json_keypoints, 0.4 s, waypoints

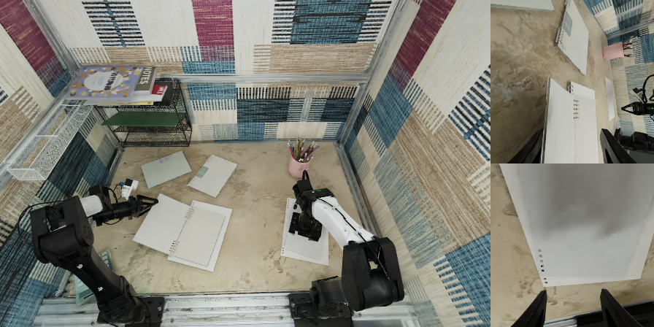R 212 -270 80, -2 -1 -100, -34 -94 2, 55. L 349 296 87, 43 -81 -40, -14 -50 85, 55. Camera -116 -61 905, 63 -1 -78, -2 -100 0
{"right": {"points": [214.2, -268.9, 200.2, 224.3, -234.6, 79.7, 198.8, -305.2, 80.8]}, "left": {"points": [297.6, 392.9, 134.8, 344.0, 277.1, 118.8, 354.8, 314.8, 54.5]}}

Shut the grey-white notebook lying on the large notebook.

{"right": {"points": [213.0, -269.5, 200.6, 224.2, -234.8, 80.2, 199.2, -305.8, 81.0]}, "left": {"points": [289.6, 345.1, 193.9, 332.7, 225.6, 184.0, 343.9, 266.8, 109.3]}}
